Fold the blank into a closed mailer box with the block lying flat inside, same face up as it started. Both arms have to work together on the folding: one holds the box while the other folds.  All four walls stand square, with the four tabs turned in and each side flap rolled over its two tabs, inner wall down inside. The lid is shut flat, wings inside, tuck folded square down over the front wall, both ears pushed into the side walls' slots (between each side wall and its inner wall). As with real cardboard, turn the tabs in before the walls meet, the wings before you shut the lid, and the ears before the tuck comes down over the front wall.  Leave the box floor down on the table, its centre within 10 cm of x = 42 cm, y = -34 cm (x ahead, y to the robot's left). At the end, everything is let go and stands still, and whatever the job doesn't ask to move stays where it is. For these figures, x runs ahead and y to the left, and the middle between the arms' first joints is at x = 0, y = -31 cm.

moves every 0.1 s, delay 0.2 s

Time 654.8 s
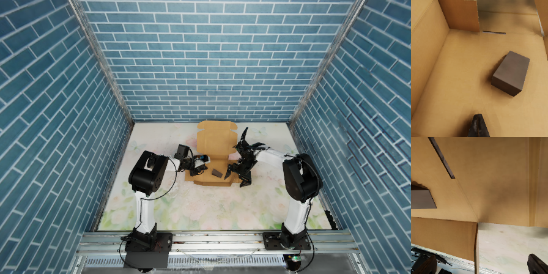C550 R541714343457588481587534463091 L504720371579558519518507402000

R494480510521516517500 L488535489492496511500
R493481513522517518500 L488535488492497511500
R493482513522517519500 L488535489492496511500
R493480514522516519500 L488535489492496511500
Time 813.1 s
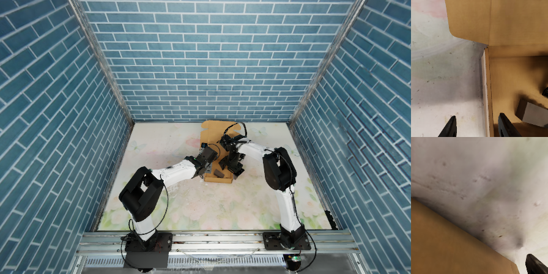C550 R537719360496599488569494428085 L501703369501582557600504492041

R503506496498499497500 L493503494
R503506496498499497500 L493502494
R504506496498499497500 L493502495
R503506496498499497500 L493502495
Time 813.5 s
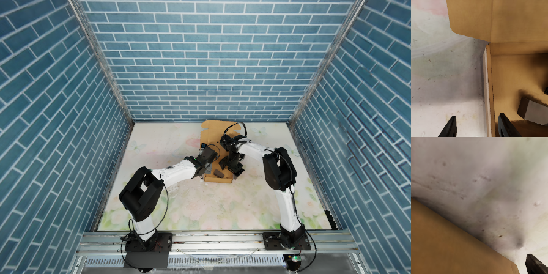C550 R537719360496599488569494428085 L500703369501583556600505492041

R503506496498499497500 L494502495
R503506496498499497500 L494502495
R504506496498499497500 L494502495
R504506496498499497500 L494502495
R504506496498499497500 L494502495
R503506496498499497500 L494501495
R503506496498499497500 L495499497
R503506496498499497500 L497496499
R504506496498499497500 L499494500
R504506496498499497500 L499494500
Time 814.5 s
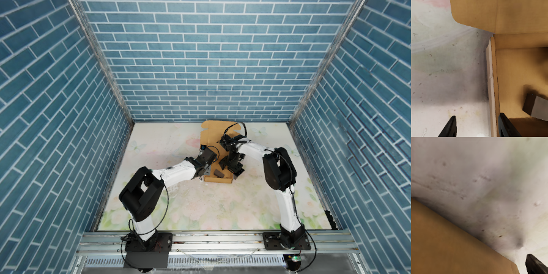C550 R537719360496599488569494428085 L499705367499584555599506492041

R503506496498499497500 L499494501
R503506496498499497500 L499494500
R503506496498499498500 L499495500
R504506496498499497500 L499495501
R503506496498499497500 L499494501
R503506496498499497500 L494490504504507500540
R503506496498499497500 L490485508506515502540
R503506496498499497500 L488480512509522502532
R504506496498499497500 L490475518511525502512
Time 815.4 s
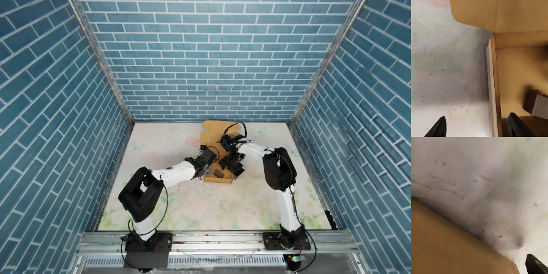C550 R537719360496599488569494428085 L497705366500583555599508487080

R504506496498499497500 L494475518511528502506
R503506496498499497500 L497476517511530502500
R503506496498499497500 L497477516511531503500
R503506496498499497500 L497477515512531503500
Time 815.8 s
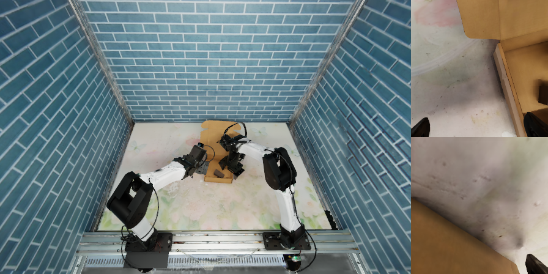C550 R537719360496599488569494428085 L491700370510580559594512467091

R504506496498499497500 L498476515512532502500
R504506496498499497500 L498475514513532502500
R503506496498499497500 L498475514513532502500
R503506496498499497500 L499474513513533502500
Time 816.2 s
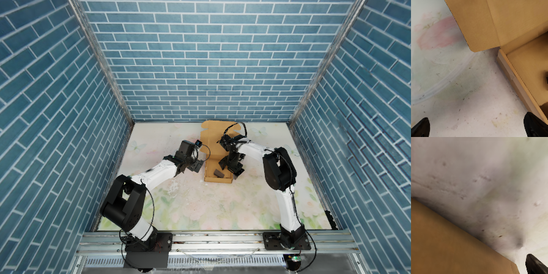C550 R537719360496599488569494428085 L486696374522577560582519446091

R503506496498499497500 L501473515514533501500
R503506496498499497500 L503470518516533499500
R504506496498499497500 L509472523518531497500
R503506496498499497500 L514479527519530494500
